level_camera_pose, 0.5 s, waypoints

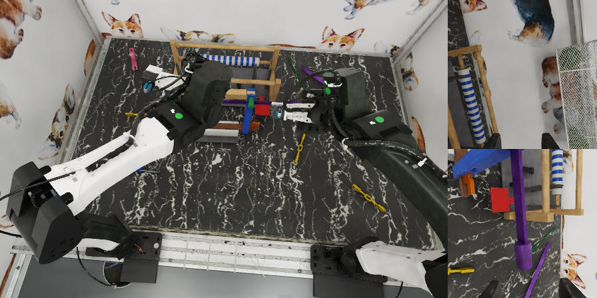R 199 584 379, -25 70 67, 4 -69 73, 45. L -73 496 443, -22 22 95, 18 -95 26, 34. Camera 801, 1 92 40, 100 -1 0
R550646345475570567504431573045 L482624361478522595518405526034

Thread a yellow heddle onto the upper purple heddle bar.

R550647344476570567504432573046 L456636385482569570519433571035
